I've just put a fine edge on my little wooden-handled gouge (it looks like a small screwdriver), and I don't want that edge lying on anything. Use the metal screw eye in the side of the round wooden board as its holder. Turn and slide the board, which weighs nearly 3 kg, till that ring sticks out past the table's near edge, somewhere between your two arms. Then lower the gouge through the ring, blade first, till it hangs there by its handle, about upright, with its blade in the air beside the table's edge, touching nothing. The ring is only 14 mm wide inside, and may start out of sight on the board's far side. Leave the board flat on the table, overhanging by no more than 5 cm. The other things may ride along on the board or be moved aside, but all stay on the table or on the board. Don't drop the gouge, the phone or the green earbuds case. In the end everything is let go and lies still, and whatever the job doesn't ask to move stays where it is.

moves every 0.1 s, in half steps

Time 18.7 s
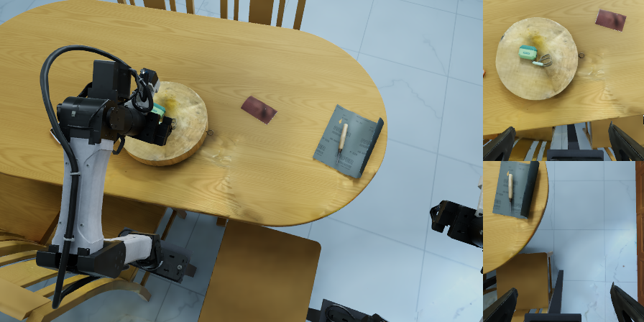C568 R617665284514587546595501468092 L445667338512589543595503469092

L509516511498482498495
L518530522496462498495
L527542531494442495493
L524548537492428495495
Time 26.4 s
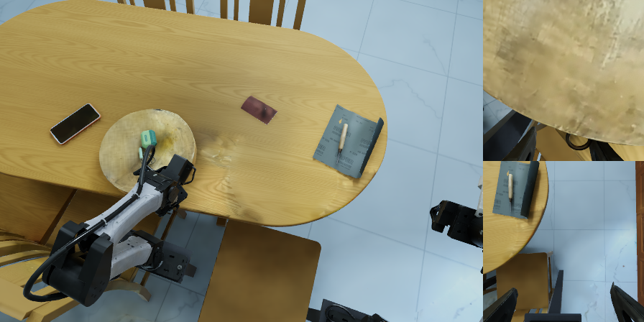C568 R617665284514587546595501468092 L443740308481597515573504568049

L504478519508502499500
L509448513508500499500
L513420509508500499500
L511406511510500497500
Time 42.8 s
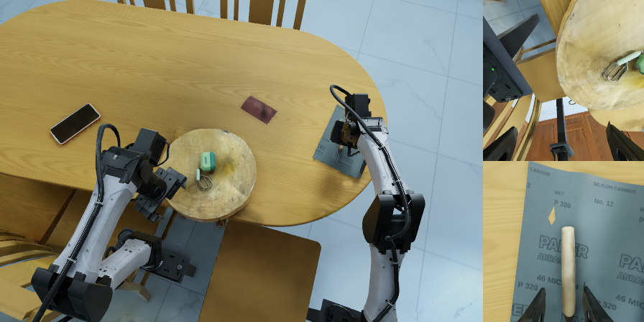C568 R585733365511592538595501469033 L457704298524597494555492583087

R502546484490496501500
R499546486492496501500
R499538486492496499500
R500532482492496501500
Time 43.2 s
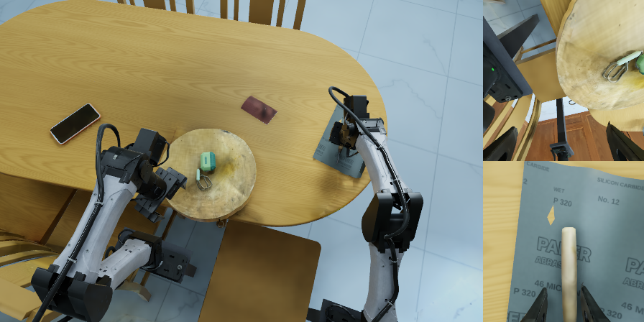C568 R585735365511592538595501469031 L457704298524597494555492583087

R502528482492496501500
R502526482492496501500
R500524484492496501500
R500524484492496501500
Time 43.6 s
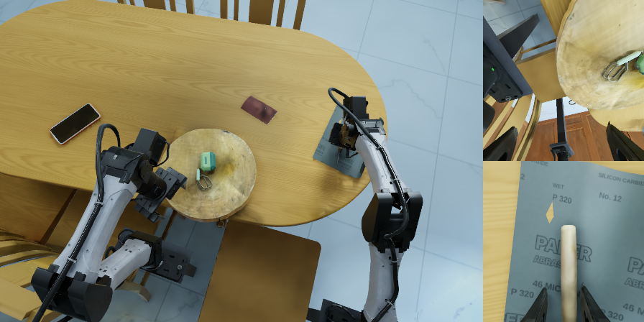C568 R585736365511592537595501469031 L457704298524597494555492583087

R499520486494496501500
R499514490496496502500
R501508492
R501508492
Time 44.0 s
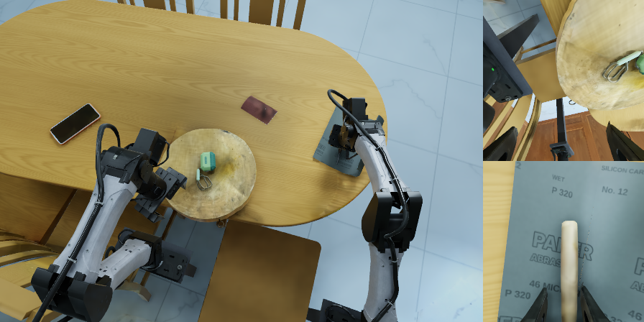C568 R585738364511592537596500471031 L457704298524597494555492583087

R501508492
R503506492
R503506492
R503506494
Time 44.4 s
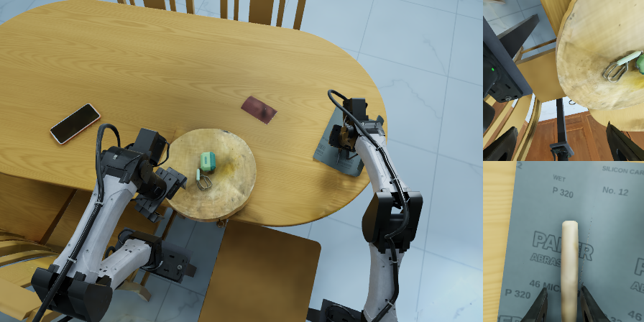C568 R585738364511592537596500471031 L457704298524597494555492583087

R503506494
R502506496
R502506496
R502504496
R502506496
R502504496
R502504496
R502504496
R500504496
R500504496
R500504496
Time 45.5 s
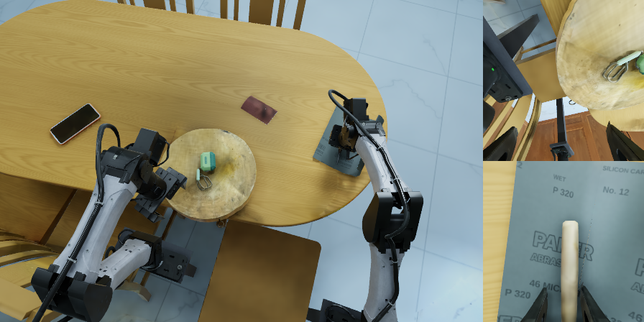C568 R585738364510592537596501472031 L457704298524597494555492583087

R500506496498502500477
R500504496498502500477
R500504498498502498489
R500504500498502498492
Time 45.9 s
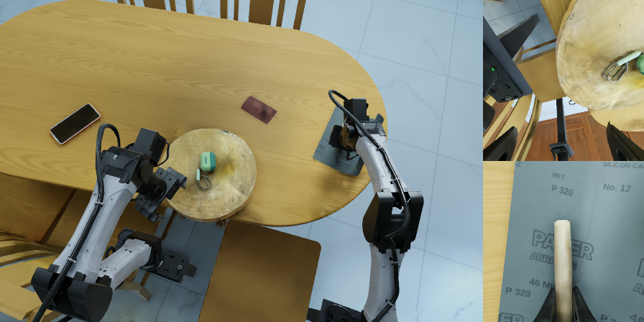C568 R585738364510593537596501472016 L457704298524597494555492583087

R500504500498502498492
R500502500498502498493
hold
hold
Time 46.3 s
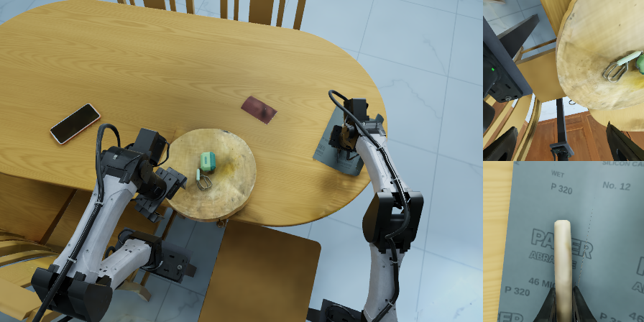C568 R585738363510593536596501471016 L457704298524597494555492583087

R498486500
R496470496
R486454482502496498490
R477440472504492498490
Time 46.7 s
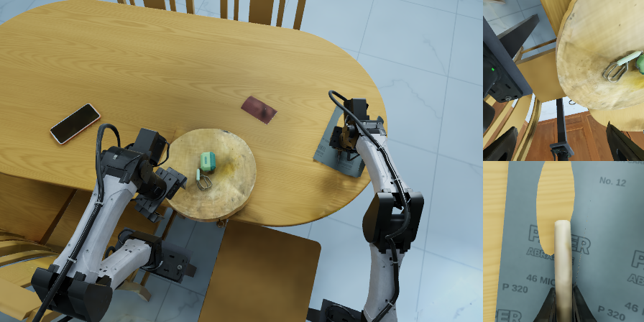C568 R585738362510594533596500471016 L457704298524597494555492583087

R467442450506484501490
R454444441510476501490
R451444453512474501490
R442448454514470503490
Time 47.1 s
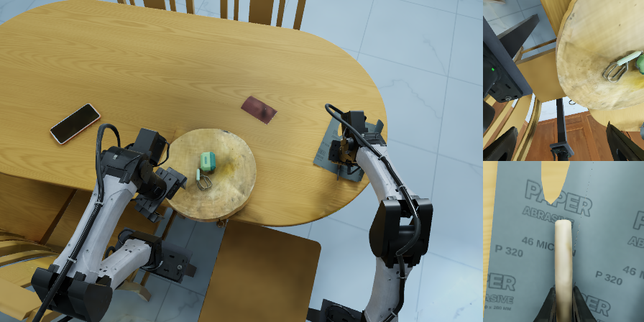C568 R583737348510595529597496478015 L457704298524597494555492583087

R438448456516468506490
R435450451514468505490
R430450453515466508490
R429452451515466510490
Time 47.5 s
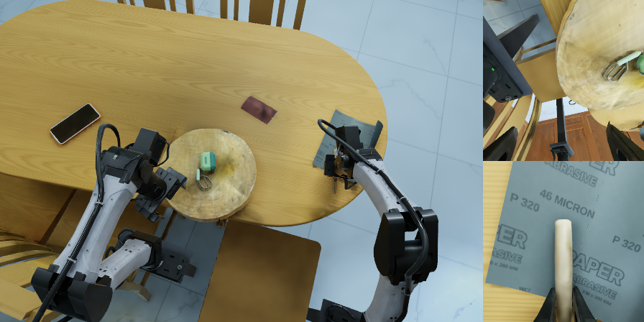C568 R577737337508595530599495490015 L457704298524597494555492583087

R430452453515466510490
R430452453515466510490
R429454451517466512490
R432454457517468512490
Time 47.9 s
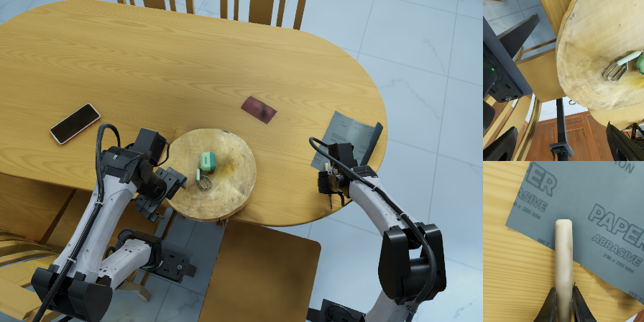C568 R570737325504595530600495502015 L457704298524597494555492583087

R434460461515468512490
R434468461515470512490
R444466478517476512490
R449474489517480512490
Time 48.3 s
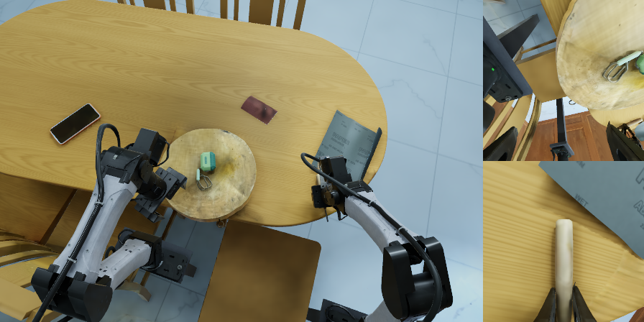C568 R565738317500595530599496512015 L457704298524597494555492583087

R456488496515484512490
R458498494513486511490
R459506490509488509490
R461506490505488511490
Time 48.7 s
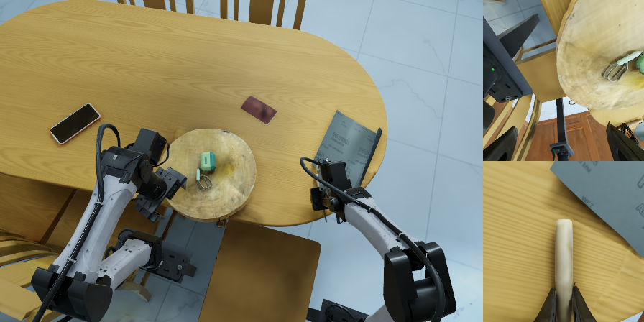C568 R564738317499593536599495514015 L457704298524597494555492583087

R463506490503490510490
R463504490501490510516
R463504490501490510516
R463504490501488512512
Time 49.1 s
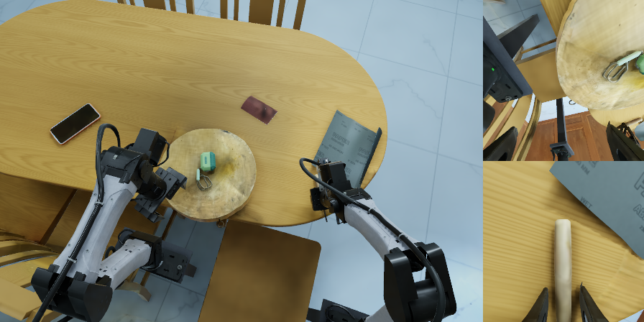C568 R564738317500593537599494514029 L457704298524597494555492583087

R461504490499488512500
R461500490493488511500
R461494490487490511500
R460488494475490510500
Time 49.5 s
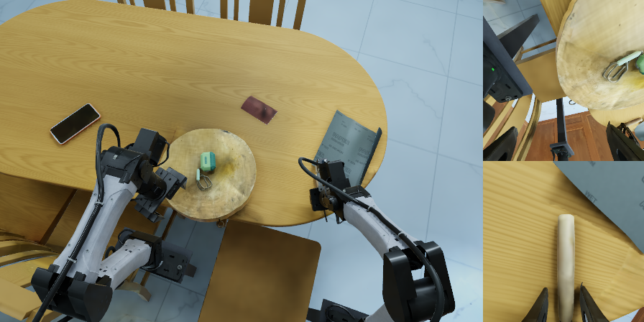C568 R564738316500595530599495515030 L457704298524597494555492583087

R464482500469492507500
R465482510467492505500
R468482521467494505500
R467480529469496505500
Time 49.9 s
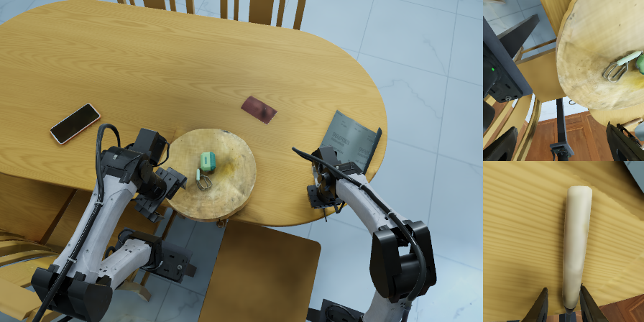C568 R563739312504600504598496517030 L457704298524597494555492583087

R469480533473496505500
R468480535475498506500
R470482535475498506500
R472486537485498509500
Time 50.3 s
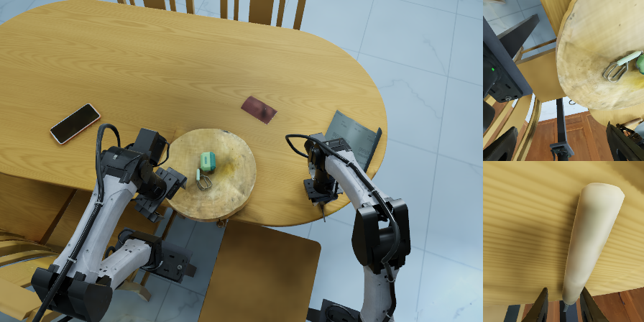C568 R563739311509596473598495518030 L457704298524597494555492583087

R472490539493498509500
R472496539505498513500
R472502537513498513500
R472502535515500514500
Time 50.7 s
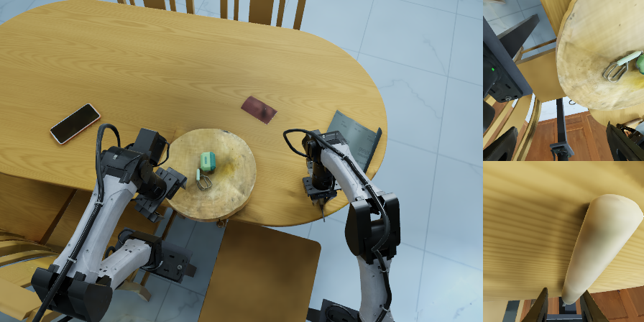C568 R562739311511593466598496519030 L457704298524597494555492583087

R472506533515500514500
R472504533515500514500
R470504533515500514500
R470504533515500514500
R472506533515500514500
R472504533515500514500
R472504533515500514500
R472504533515500514500
R472504533515500514500
R472504533515500514500
R470504533515500514500
R470504533515500514500
R472506533515500514500
R472504533515500514500
R500500500500500500500
hold
R495502506
R493502511506500503500
R493502511506500503500
R493492513508500505508
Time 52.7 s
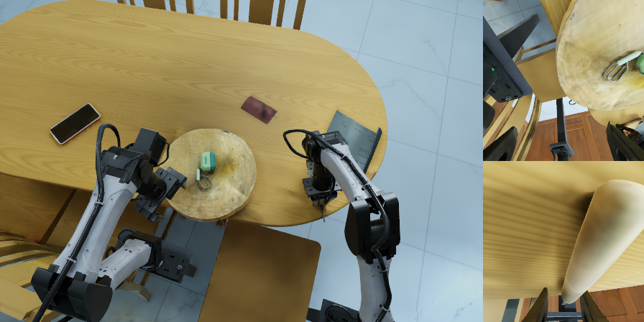C568 R563739310512593464598495519032 L457704298524597494555492583087

R492482517508502505508
R491480527513506507505
R490480543519510512500
R488480557525514515500
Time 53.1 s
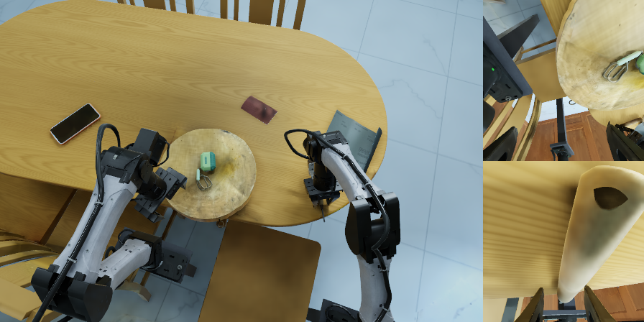C568 R564739310512592463598495519038 L457704298524597494555492583087

R490482563529516515500
R488482559527514513500
R486484555525512513500
R484486557527512513500
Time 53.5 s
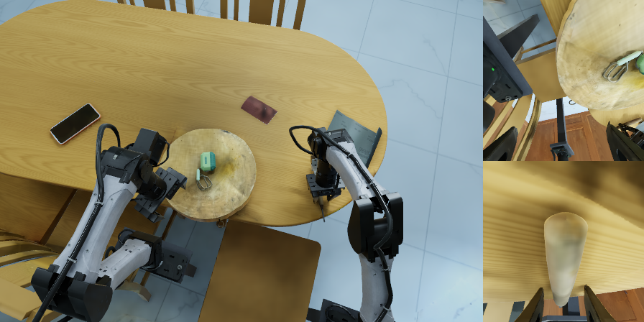C568 R564739313507594466599497513038 L457704298524597494555492583087

R487492549523510510500
R487496545521508508500
R487500545521506508495
R488504543521504508495
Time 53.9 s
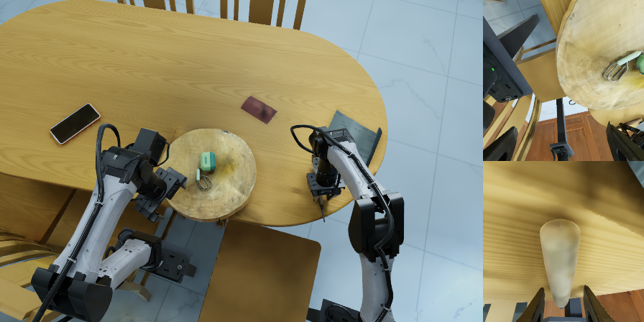C568 R564739314505594467599498511035 L457704298524597494555492583087

R488502541521504508500
R486502539519502508500
R486502537517502508500
R488502535517502508500
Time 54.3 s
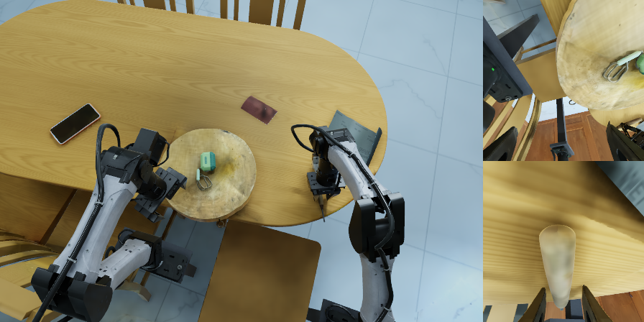C568 R564739315505595469599498510034 L457704298524597494555492583087

R486502535517502508500
R486502535517502508500
R488502535517502508500
R486502535517502508500
R488502535517502508500
R486502535517502508500
R488502535517502508500
R488502535517502508500
R486502535517502508500
R488494535517502508500
R488486535517502508500
R488486535517502508500
R486488537517502508500
R488494537517502508500
R488498537517502508500
R486500537517502508492
R486502535517502508492
R487502533517502508477
R485500531515502508481
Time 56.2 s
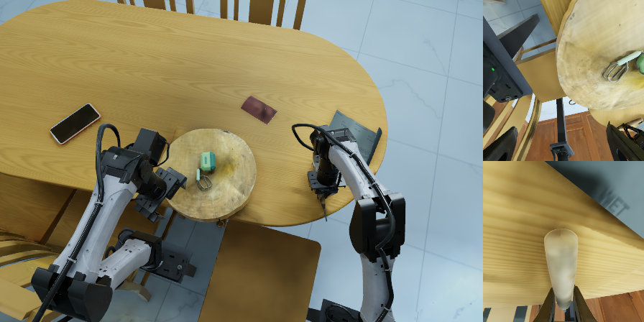C568 R565739316506595470599497510016 L457704298524597494555492583087

R483502526513502509492
R481502526513502509492
R479484526519502510492
R477466526525502511490
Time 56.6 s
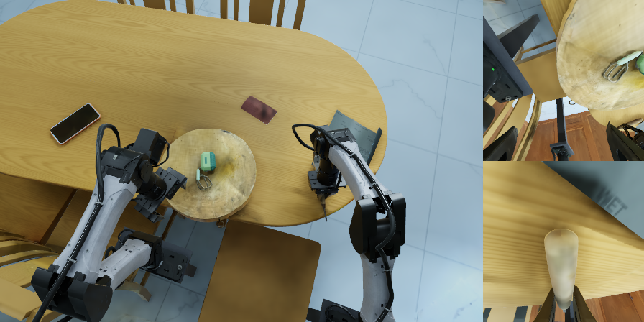C568 R565739316505596471599497510016 L457704298524597494555492583087

R473448525541500512490
R469430525557500514490
R467420525567498515490
R464412518569498513490
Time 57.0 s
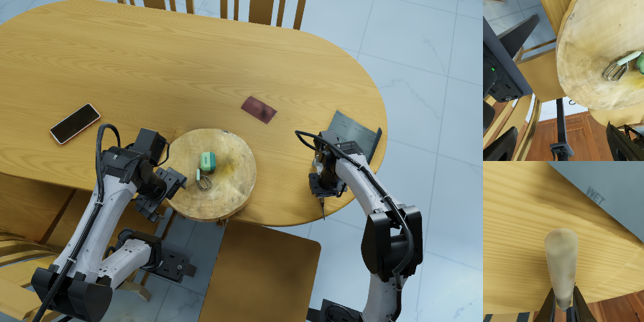C568 R563736317501600495600499510016 L457704298524597494555492583087

R462412516571496513490
R467416513569496511490
R469422513569498511490
R466424515569498511490
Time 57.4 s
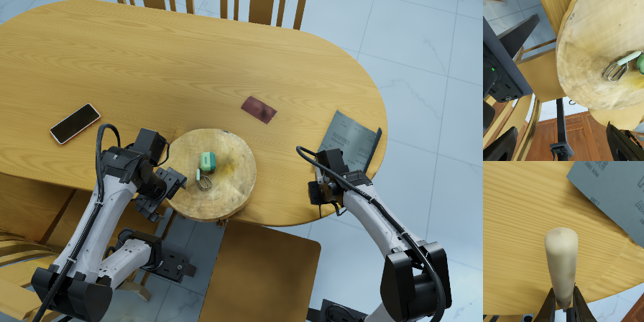C568 R561730316498596527599499512016 L457704298524597494555492583087

R460424516571498513490
R454424519573496515490
R449428505567496515490
R454430493565498513490
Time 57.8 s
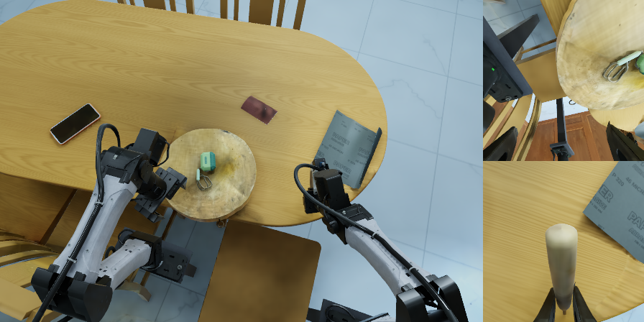C568 R554724317491580559599500516015 L457704298524597494555492583087

R445432490565496513490
R441434486563496512490
R430438479563496514490
R424440474563498514490
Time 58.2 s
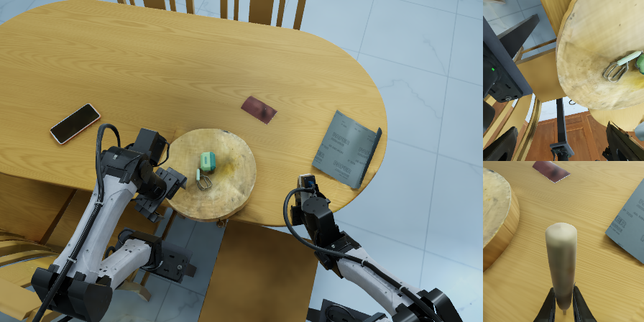C568 R544721314484560579598499521015 L457704298524597494555492583087

R413440465561498514490
R411444463559500514490
R408454456545502513490
R410456453533504509490
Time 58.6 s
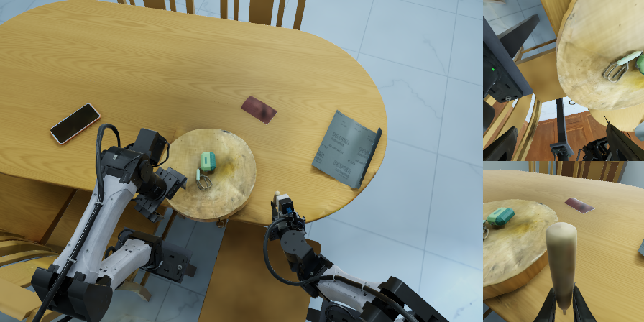C568 R524718304473532591596499528015 L457704298524597494555492583087

R410444453525506511490
R406430456520508516490
R395414463518508522490
R391410463515508526490
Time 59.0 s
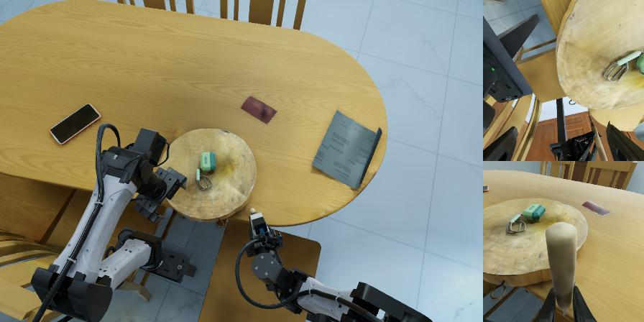C568 R508717294472529592595494531015 L457704298524597494555492583087

R397416467513508527490
R402420472511506527490
R414430491511506527490
R421438506509506527490
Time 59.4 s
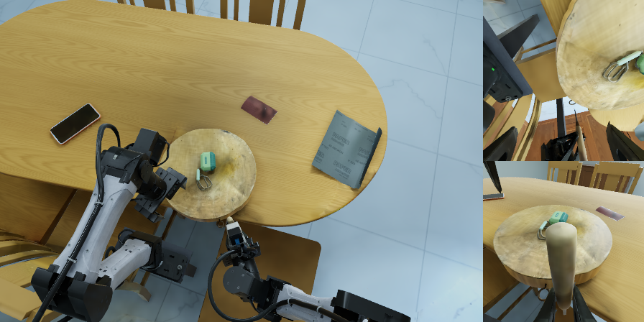C568 R494714289471526592595496531015 L457704298524597494555492583087

R436448518508506523490
R444450520508504523490
R458446514508502521490
R471442509508502521490
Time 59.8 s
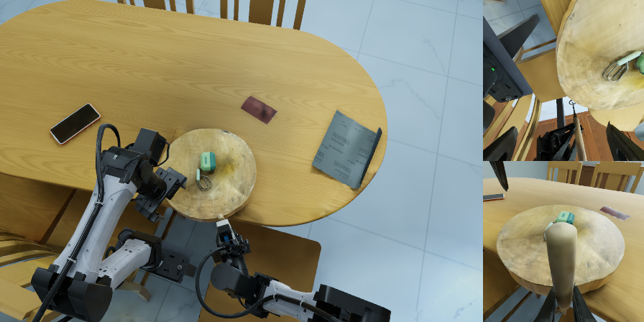C568 R489716291472526593595496529015 L457704298524597494555492583087

R475436508508502521490
R477434508508502523490
R477436506508502523490
R479438506508502521490
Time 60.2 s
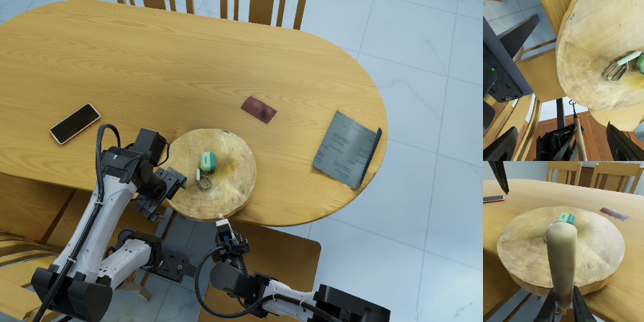C568 R489716291473525593596497529015 L457704298524597494555492583087

R479442504506500521490
R478446504506500519490
R478450502504498519490
R480458498502494516490
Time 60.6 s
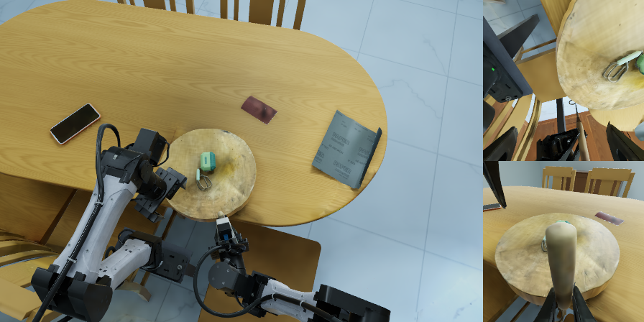C568 R488711292475521594597500526015 L457704298524597494555492583087

R480468496501492514490
R496488496
R502510496
R506514497499500494490
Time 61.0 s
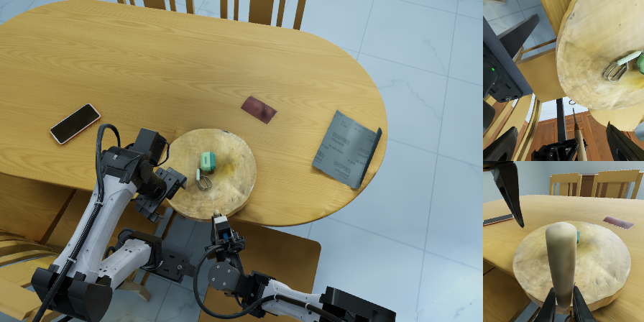C568 R485707292470519594596507529015 L457704298524597494555492583087

R506514497499500494490
R508512499499502494490
R508512499499502494490
R506510499
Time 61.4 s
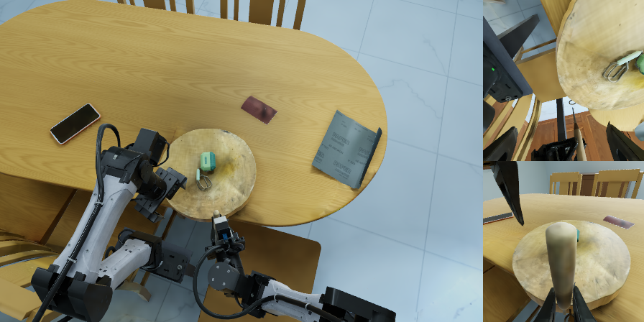C568 R485708292470520594596506529015 L457704298524597494555492583087

R506508499
R506508501
R506508501
R506506501
R510512501501502494490
R512516501499504492490
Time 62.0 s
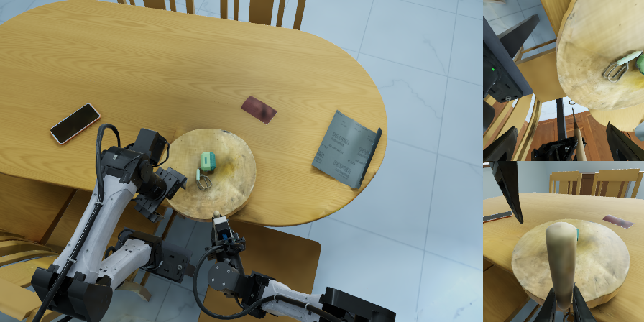C568 R486708292471520594596505529015 L457704298524597494555492583087

R512518501499504490490
R510516503499504492490
R508518503501504494490
R504522502501502494490
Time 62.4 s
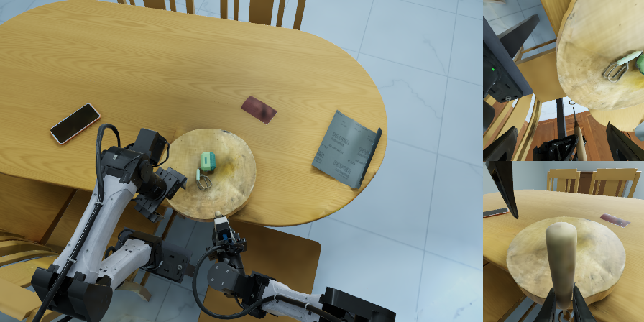C568 R487709292473521594596502528015 L457704298524597494555492583087

R504522502501502494490
R504522502499502494490
R504520502
R502518502
R502518502
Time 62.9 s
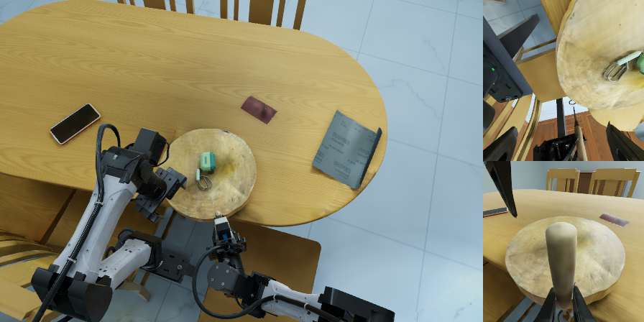C568 R487710292473522594596502527015 L457704298524597494555492583087

R502518502
R502514502
R502508502
hold
